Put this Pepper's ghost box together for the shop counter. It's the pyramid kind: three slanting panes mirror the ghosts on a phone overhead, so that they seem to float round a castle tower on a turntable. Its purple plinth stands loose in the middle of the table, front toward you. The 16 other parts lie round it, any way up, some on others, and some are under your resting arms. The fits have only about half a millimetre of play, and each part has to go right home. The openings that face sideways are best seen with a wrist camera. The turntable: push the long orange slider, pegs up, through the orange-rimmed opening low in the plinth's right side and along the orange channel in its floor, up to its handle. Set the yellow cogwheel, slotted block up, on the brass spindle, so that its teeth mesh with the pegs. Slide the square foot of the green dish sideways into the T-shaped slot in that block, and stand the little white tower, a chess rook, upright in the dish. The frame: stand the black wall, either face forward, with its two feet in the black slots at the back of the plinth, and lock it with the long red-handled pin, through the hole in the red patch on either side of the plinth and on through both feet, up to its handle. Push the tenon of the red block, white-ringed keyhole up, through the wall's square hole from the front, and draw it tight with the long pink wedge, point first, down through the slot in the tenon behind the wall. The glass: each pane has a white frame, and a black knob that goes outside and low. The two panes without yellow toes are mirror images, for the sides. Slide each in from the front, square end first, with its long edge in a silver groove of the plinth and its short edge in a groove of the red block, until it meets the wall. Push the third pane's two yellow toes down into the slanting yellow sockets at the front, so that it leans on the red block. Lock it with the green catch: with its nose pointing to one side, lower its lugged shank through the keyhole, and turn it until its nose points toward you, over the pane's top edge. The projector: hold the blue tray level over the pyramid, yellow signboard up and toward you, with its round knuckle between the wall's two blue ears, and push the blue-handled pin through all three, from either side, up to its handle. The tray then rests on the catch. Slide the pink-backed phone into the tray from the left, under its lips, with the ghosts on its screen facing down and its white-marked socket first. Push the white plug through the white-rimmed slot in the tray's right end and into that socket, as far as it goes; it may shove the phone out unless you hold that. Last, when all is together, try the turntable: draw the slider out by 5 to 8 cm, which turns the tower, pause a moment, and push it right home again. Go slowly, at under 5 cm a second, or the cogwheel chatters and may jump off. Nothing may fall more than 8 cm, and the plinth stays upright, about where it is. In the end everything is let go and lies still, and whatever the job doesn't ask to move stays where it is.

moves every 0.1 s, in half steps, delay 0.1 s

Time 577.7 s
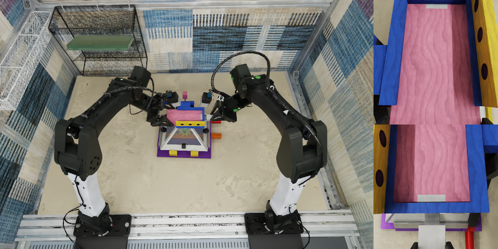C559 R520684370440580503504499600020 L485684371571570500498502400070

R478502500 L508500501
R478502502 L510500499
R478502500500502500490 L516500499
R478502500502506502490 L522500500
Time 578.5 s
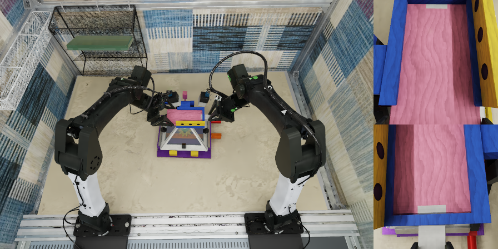C559 R518684370440580503506501600020 L485684372571571500498502400070

R478500500502490494490 L524500498
R478498500505496492490 L524500498
R478500498506502494490 L524502498
R478500496506506498490 L524502498
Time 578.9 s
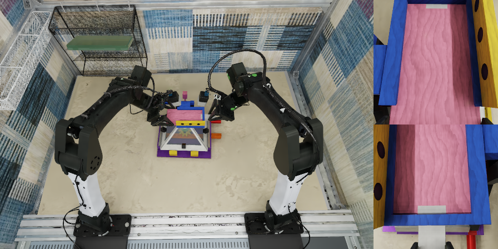C559 R518684370441581501504502600020 L485684372570571500499501400070

R480502498506506504490 L524500498
R482502501505506508490 L524500498
R482502501505498508490 L524500498
R482502503505492508490 L524500498
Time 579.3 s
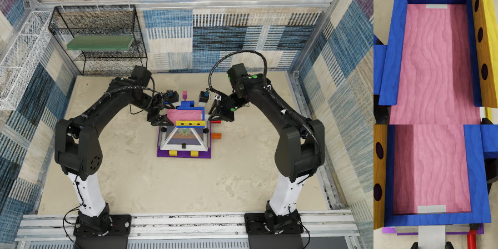C559 R518684370440580503507501600020 L485684372570571500499501400070

R484502501506492504490 L518500499
R488500501506494502490 L512502501
R490500499504496500490 L508500501502500498490
R494500500 L504502500
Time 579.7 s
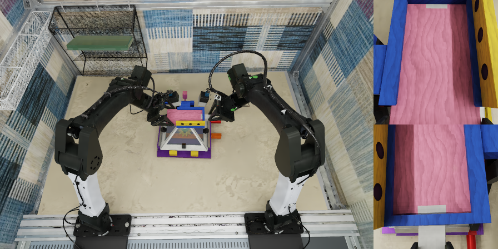C559 R518684370440580503506501600020 L485684372570571500499501400070

R498500500 L498502500
R498500500
R500500500
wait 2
R496500498
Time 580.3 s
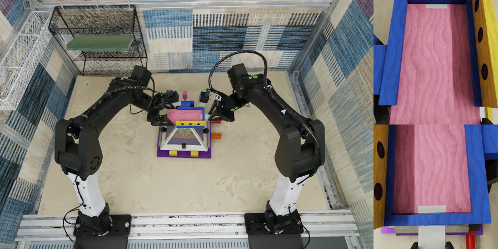C559 R518684370440580503505500600020 L485684372570571500499501400070

R494500498
hold
hold
hold
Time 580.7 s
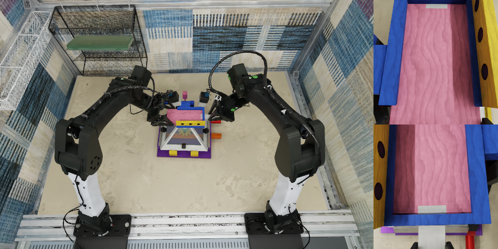C559 R518684370440580503505500600020 L485684372570571500499501400070

hold
R500500500500500500518 L498502500500500498518
R500500500500500500518 L498502500500500498518
R500500500500500500516 L498502500500500498516
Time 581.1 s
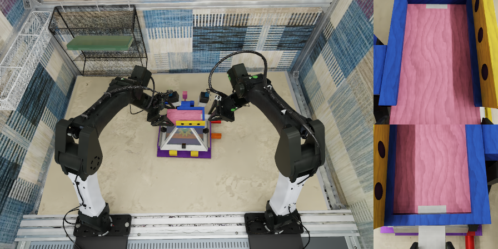C559 R518684370440580503504500600028 L486684372571571500498502400078

L488500497
L484496499
L484494499
R516486503 L476486498496496504500
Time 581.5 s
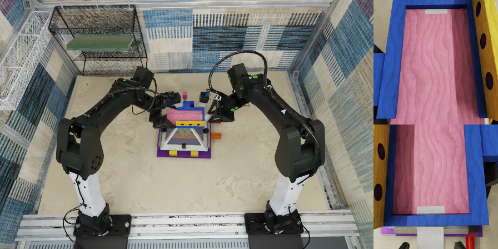C559 R518684370439580503504500600036 L487685372571570499496503400086

R530470504 L468478499496494506500
R542450501498504500500 L466472499496494506500
R552438500494508500500 L468462501
R541454493484520499500 L470456502
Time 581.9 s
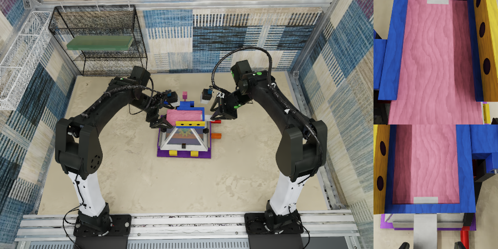C559 R521680371440580504505498600036 L483684372571571498499499400086

R525472486474528498500 L468454499
R513488483466536497500 L466450497
R511490487462544497500 L464448495
R511488493464548497493 L473430492
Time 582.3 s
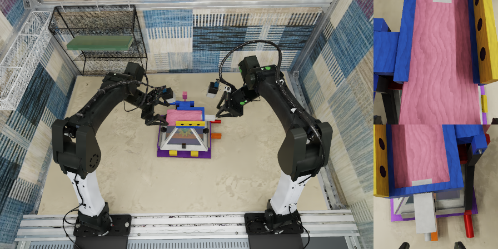C559 R525676371440580503517508598036 L479680372570571499500499400086

R510490495464550495493 L481414490
R512492497464552495500 L489428489
R514492499464552493500 L491456487
R516492501464552493500 L489486483
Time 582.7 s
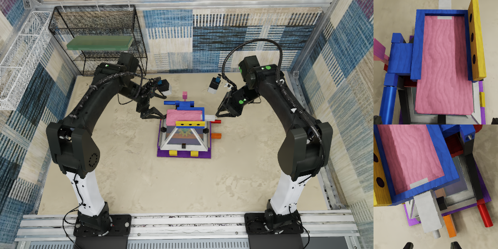C559 R526676370441581502537525589030 L477670373571571501499502400086

R514492501467552491500 L491492489
R514496501465552491500 L492490493
R516500499465552491500 L492490495
R516498501467554491500 L492488497
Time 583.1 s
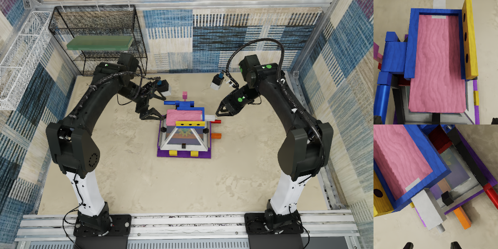C559 R527676371443582502556538574030 L477671372570571499499499400086

R516500501467554491500 L494488500
R516500501467554491500 L498490502
R518498501467554491500 L498494500
R518496501467554491500
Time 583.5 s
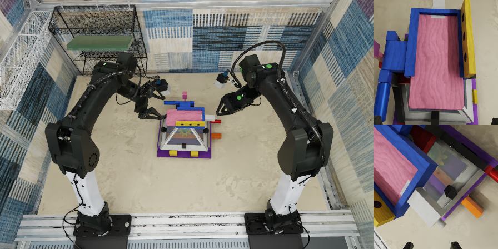C559 R528676370444583502572547551030 L476669372570571499499499400086

R516496503469554490500
R518498503469554490500
R518498503469554490500
R518498503469554490500
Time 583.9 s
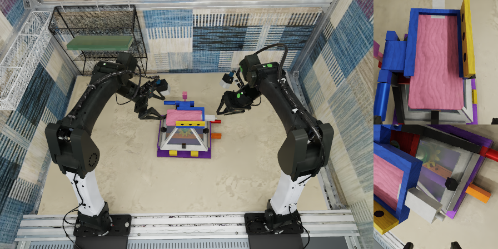C559 R529676370446584501581551528030 L476669372570571499499499400086

R518498503469554490500
R518500505469554490500
R518504503469556490500
R518504503469556490500
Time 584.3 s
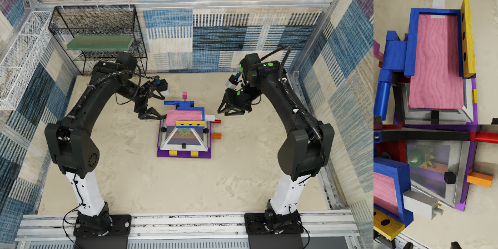C559 R530675370448585501585552497030 L476669372570572499499499400086

R520506504469556490500
R520504504471556490500
R520502506471556490500
R520502506471556490500
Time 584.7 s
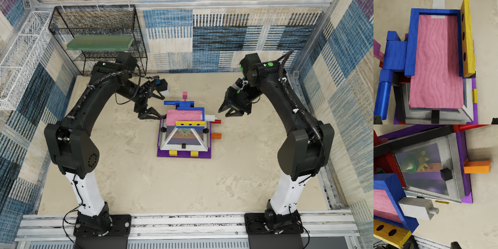C559 R531676370450586501582548469030 L476669371570572499499500400086

R520500506471556490500
R522504506471556488500
R522506506471556488500
R522516506471556488500
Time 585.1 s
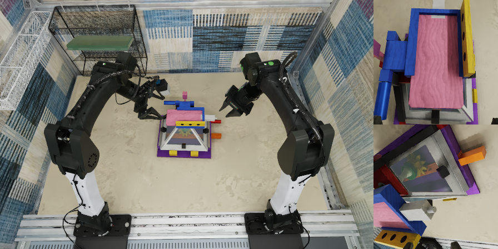C559 R532675370451587501572541444030 L476669371570572499499500400086

R521526508471558488500
R521542508471558488500
R523558508471558488500
R523568510473558488500
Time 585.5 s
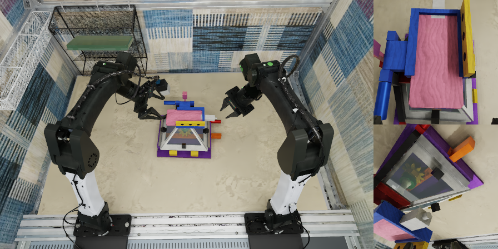C559 R533678369453588500557530423030 L476669371570572499499500400086

R523568514475558488500
R523566514477558488500
R523566514479558488500
R523564512481556488500
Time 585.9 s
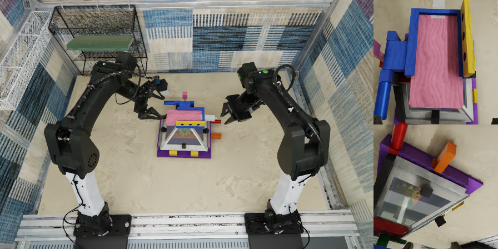C559 R534688368455589498536516408030 L476669371570572499499500400086

R523556510483550489500
R521544512487544489500
R521528512493532489500
R519526508493528489500
